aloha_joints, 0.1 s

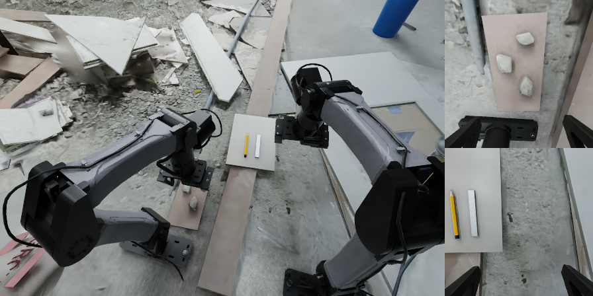R joints 24 96 86 -63 6 17, 344 -93 156, 30 3 -95, 11 -99 1, 92. L joints -20 66 51 -75 0 -23, 156 178 99, -1 1 -100, 6 -100 -1, 91. Camera -128 -5 709, 57 16 -80, 27 -96 -1
[-0.343, 1.156, 0.898, -1.314, 0.008, -0.401, 0.99, 0.422, 1.672, 1.509, -1.106, 0.112, 0.290, 1.00]

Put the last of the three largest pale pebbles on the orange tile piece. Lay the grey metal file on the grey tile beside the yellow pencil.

done
